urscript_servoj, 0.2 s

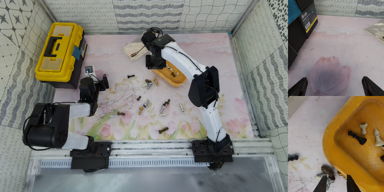R joints 34 135 126 -70 3 34, 422 -26 91, 17 6 -98, 0 -100 -6, 29. L joints -6 89 21 43 -11 -3, 378 293 76, 89 7 -44, 8 -100 0, 84. Camera -36 24 838, 36 1 -93, -1 -100 -2
servoj([0.5952, 2.3558, 2.2023, -1.2203, 0.0550, 0.5964]) # right
rq_move(167) # right
servoj([-0.1088, 1.5598, 0.3578, 0.7521, -0.1846, -0.0574]) # left
rq_move(0) # left

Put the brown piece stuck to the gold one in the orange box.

servoj([0.6850, 2.3055, 2.2167, -1.3363, 0.0827, 0.8591]) # right
rq_move(166) # right
